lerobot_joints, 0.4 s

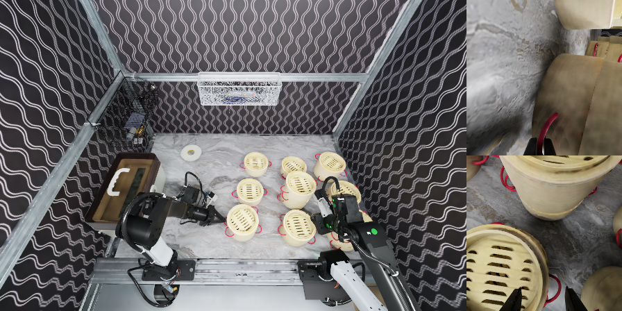R joints 9 34 41 -65 -3 -6, 162 -273 149, 50 13 -86, 26 -96 1, 38. L joints -8 94 26 -2 60 -22, 195 104 28, -6 -88 -48, -1 -48 88, 7. Camera -115 57 895, 62 0 -79, 0 -100 0
{"right_j1.pos": 9.5, "right_j2.pos": 34.1, "right_j3.pos": 41.2, "right_j4.pos": -65.3, "right_j5.pos": -2.7, "right_j6.pos": -5.8, "right_grip.pos": 40, "left_j1.pos": -8.4, "left_j2.pos": 94.3, "left_j3.pos": 26.0, "left_j4.pos": -2.2, "left_j5.pos": 60.2, "left_j6.pos": -21.8, "left_grip.pos": 8}

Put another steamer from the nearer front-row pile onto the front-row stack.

{"right_j1.pos": 8.3, "right_j2.pos": 33.4, "right_j3.pos": 32.6, "right_j4.pos": -57.1, "right_j5.pos": -4.1, "right_j6.pos": -7.3, "right_grip.pos": 42, "left_j1.pos": -8.4, "left_j2.pos": 94.3, "left_j3.pos": 26.0, "left_j4.pos": -2.2, "left_j5.pos": 60.2, "left_j6.pos": -21.8, "left_grip.pos": 5}
